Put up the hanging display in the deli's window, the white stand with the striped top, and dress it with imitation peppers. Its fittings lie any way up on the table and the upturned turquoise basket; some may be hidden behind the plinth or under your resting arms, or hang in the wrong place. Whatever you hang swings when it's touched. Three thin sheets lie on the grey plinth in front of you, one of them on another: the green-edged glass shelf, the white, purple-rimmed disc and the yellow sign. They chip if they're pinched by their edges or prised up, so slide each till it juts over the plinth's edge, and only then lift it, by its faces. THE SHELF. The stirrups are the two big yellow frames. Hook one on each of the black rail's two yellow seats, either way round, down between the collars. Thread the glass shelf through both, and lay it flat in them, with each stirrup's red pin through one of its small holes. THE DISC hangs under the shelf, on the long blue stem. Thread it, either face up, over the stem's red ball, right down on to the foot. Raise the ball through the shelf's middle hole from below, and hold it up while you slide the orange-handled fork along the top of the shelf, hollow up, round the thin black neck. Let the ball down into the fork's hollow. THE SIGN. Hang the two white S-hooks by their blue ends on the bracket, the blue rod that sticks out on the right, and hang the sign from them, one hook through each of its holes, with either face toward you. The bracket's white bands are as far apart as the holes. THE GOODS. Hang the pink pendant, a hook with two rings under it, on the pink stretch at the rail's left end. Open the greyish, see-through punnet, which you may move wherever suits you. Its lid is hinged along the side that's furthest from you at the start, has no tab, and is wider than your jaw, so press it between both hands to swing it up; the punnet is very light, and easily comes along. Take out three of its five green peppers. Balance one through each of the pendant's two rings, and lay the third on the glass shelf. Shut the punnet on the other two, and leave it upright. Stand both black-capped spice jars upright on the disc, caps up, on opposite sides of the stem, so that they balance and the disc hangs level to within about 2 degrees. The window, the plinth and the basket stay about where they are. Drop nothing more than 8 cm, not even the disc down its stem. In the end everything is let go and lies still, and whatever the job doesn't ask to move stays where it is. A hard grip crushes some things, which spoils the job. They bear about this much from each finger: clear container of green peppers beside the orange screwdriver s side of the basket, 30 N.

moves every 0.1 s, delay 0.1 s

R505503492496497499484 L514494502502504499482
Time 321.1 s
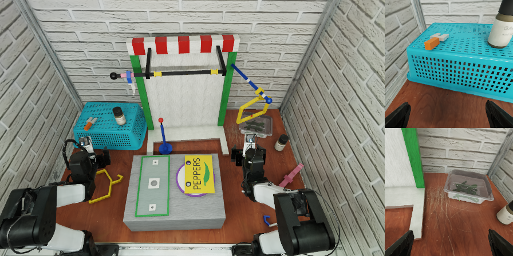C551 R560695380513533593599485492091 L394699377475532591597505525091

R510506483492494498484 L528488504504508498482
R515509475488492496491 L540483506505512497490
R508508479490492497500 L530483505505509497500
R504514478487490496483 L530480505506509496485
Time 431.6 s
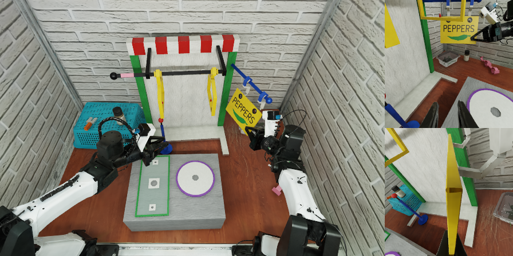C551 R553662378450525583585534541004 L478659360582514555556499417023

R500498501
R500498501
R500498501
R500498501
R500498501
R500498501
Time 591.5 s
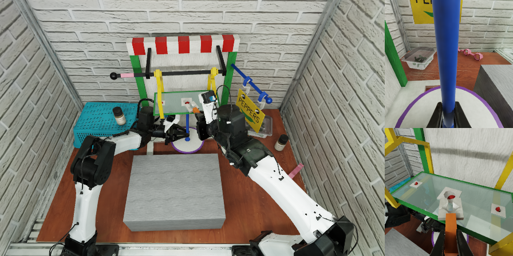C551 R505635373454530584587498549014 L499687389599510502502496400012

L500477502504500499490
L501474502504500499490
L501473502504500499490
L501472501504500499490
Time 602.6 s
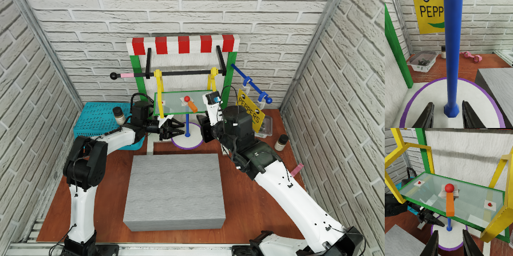C551 R508632369454530584587497549029 L493680390599510503503499400033

L472491495
L476494494
L484497493
L487497493
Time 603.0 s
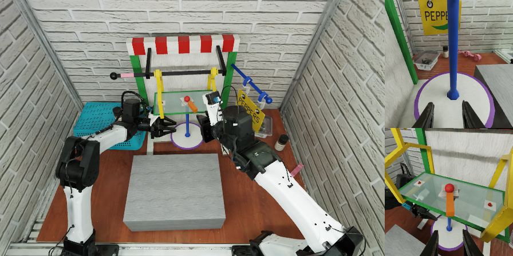C551 R508632369454530584587497549029 L485677391600509503503501400033

L488496493
L487495494
L486494495
L487493495
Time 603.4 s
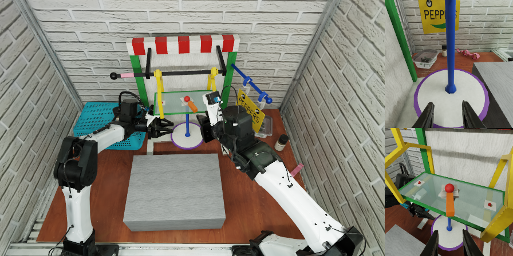C551 R508632369454530584587497549029 L481678390599510502503500400033

L487493495
L489493495
L492492496
L495491496
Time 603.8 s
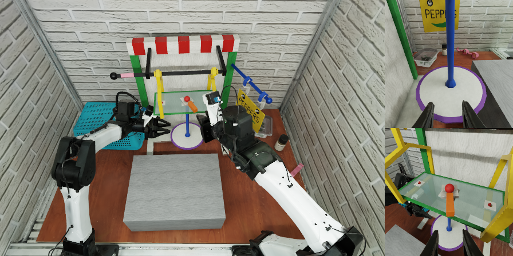C551 R508632369454529584587497549029 L479678390599510502503499400033

L497490496
L497490497
L497490497
L497491498
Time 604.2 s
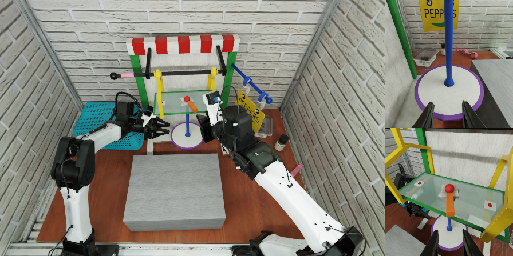C551 R508632369454529584587497549029 L478678389599510502502499400033

L498493499
L499497500
hold
hold
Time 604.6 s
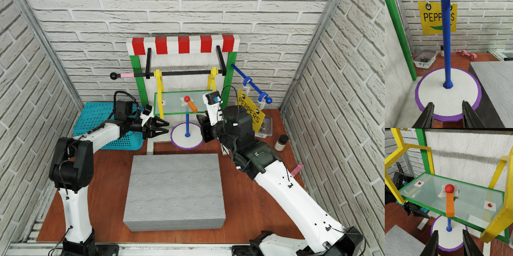C551 R508632369454529584587497549029 L478676389600509501501499400033

hold
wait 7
R511510498501503500514 L487497507500496501514
R521519496501507501514 L473494513500492502514
R529528495501510500508 L463491518500489502508
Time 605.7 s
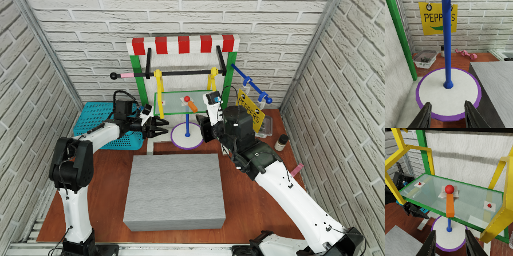C551 R508632368454528584587497549039 L476676390600509502503499400043

R534534499501513500516 L458489519500488503515
R536535505501515500516 L460488517501488504515
R537537507501515500508 L463490516501489504508
R537536509502515501509 L463493514500489504506
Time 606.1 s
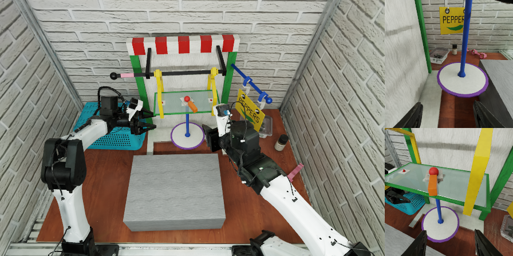C551 R518641366463527589592496540058 L462672396598510514515500401061

R537535510502515501509 L462495515499489504505
R536534511503515501505 L461496514499489504500
R536533511503515501500 L460496514499489504500
R537534511503515501500 L460498514499489504500
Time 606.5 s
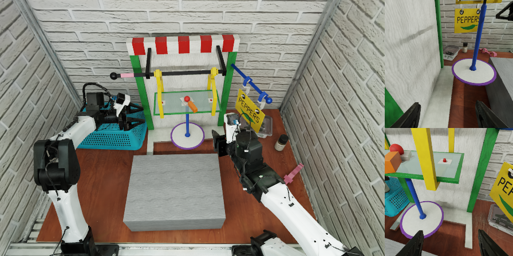C551 R528653369475526593596496526066 L449669401596512525525501403066

R537532510503515501500 L460500514499489504500
R537531510503515501500 L460503514499490503500
R537532510503515501500 L459507514498490503500
R537535510503515501500 L459511515497490503500
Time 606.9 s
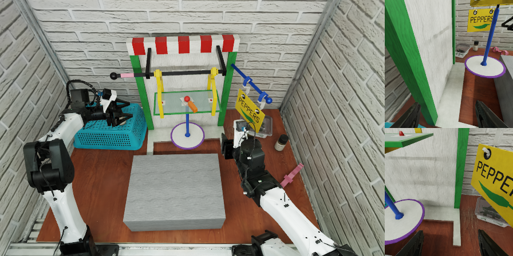C551 R539662372489524596599497513066 L435665406592513536536504407066

R538537510502515501500 L459520515496490503500
R538536509501514501500 L459529516495491502500
R539533508502514501500 L459535516493491502500
R539532507502514501500 L465544515492492502500
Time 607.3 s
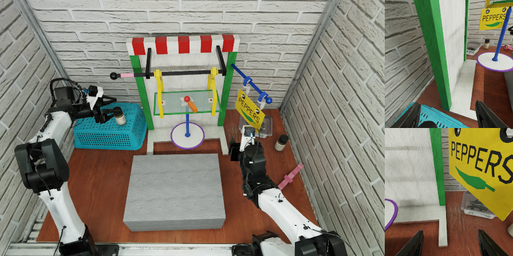C551 R551673376504522597600497497066 L420665410588515546546507411066

R539534505501514501500 L472550512493494502500
R539533505501514501500 L479555509493495502500
R540532505501515501500 L488560508492497502500
R540532504501515500500 L495564507492497502500
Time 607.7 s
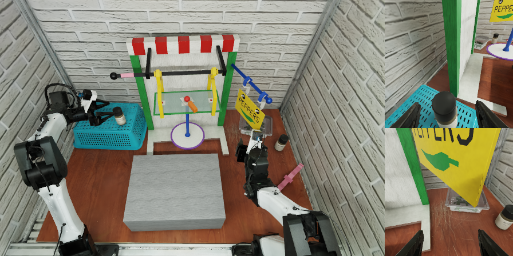C551 R561682378515523596599498485066 L413673413585517550550505413066

R540532504501515500500 L500568505492498502500
R541531504501514500500 L501556503493498502500
R541530504500514501500 L501542503495499501500
R541529504500514501500 L501529502496499501500
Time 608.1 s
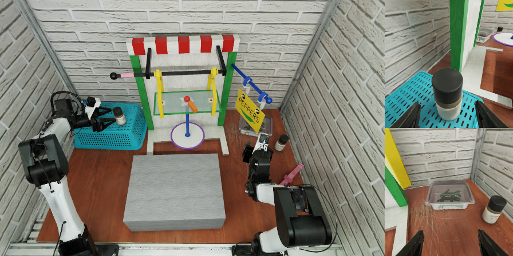C551 R575693382530524592595498470066 L411685414584520551551502414066

R539528507500514501500 L502524501497499501500
R539526510501514500500 L503525500496499501500
R539524511501514500500 L503525500495499500500
R540524511501514500500 L502522500495499500500
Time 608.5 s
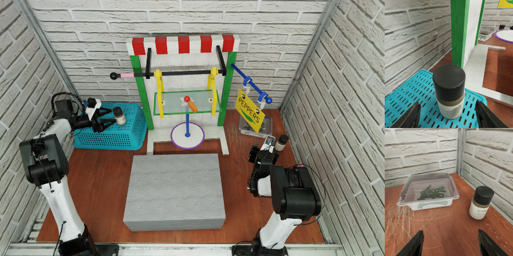C551 R585702385540525588591498459066 L411686414583520551552503415066

R540525510500513500500 L501516500496500500500
R537526509500512500500 L501509499
R528522504499509500500 L501502499
R523520503499508500500 L501498499
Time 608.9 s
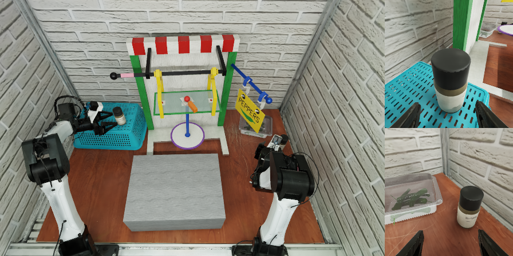C551 R596708390550524583586498449066 L411691414583522551553500415066

R520517502499507500500 L501498499
R520518502498506500500 L501497500
R519520499497506501500 L500497501
R517520497496505501500 L500497501
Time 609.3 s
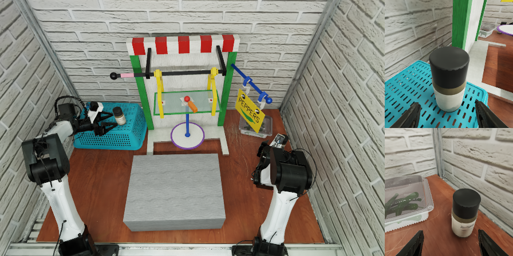C551 R601710393554522581584499445066 L411692414583523551552499415066

R514519497496505501500 L500496501
R512519497496504501500 L500497501
R511520496496504501500 L500498501
R512521495496504501500 L500498501
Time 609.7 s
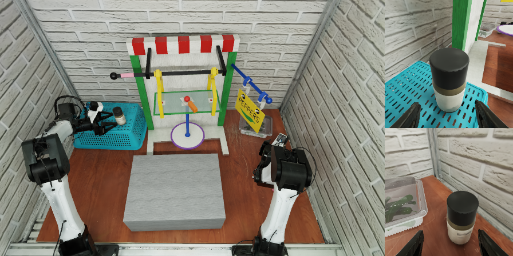C551 R604712395556522580582499443066 L411691414583523551552500415066

R512520495496504501500
R510517494496504500500
R507515493496503500500
R506514492496503500500
